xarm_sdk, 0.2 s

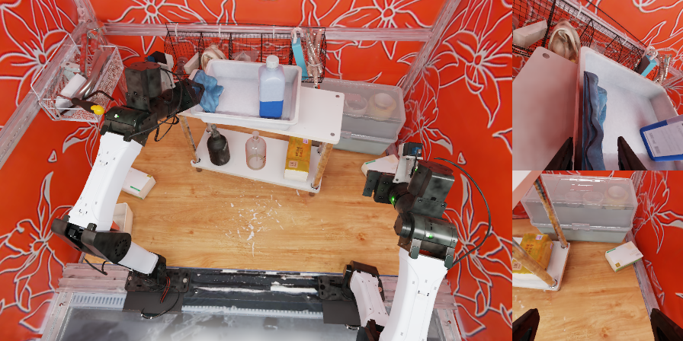R 207 -337 343, 83 -10 -55, -12 -99 1, 94. L 410 174 426, 85 -38 -38, -12 -82 56, 39. Camera -173 -21 932, 55 3 -84, 5 -100 0
right.set_servo_cartesian([207.0, -336.9, 342.6, 179.1, -56.6, -5.8])
right.set_gripper_position(847)
left.set_servo_cartesian([409.6, 173.6, 426.5, 124.0, -47.7, 39.3])
left.set_gripper_position(348)

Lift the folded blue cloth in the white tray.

right.set_servo_cartesian([207.1, -332.9, 338.0, 179.7, -55.2, -4.9])
right.set_gripper_position(845)
left.set_servo_cartesian([409.6, 173.5, 426.0, 124.1, -47.7, 39.1])
left.set_gripper_position(346)
